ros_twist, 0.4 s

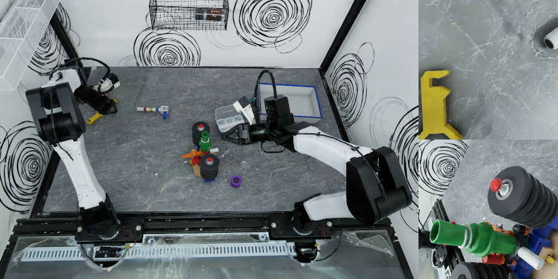R 248 -66 173, 15 89 -42, 50 -44 -75, 33. L 473 386 55, 29 -28 -91, -65 -76 2, 66. Camera -196 20 860, 53 -4 -85, -3 -100 3

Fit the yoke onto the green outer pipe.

right_twist: {linear: {x: 0.013, y: -0.009, z: -0.022}, angular: {x: 0.08, y: -0.01, z: 0.01}}
right_gripper: {position: 0.032}
left_twist: {linear: {x: 0.000, y: 0.001, z: -0.001}, angular: {x: 0.00, y: 0.00, z: 0.01}}
left_gripper: {position: 0.066}
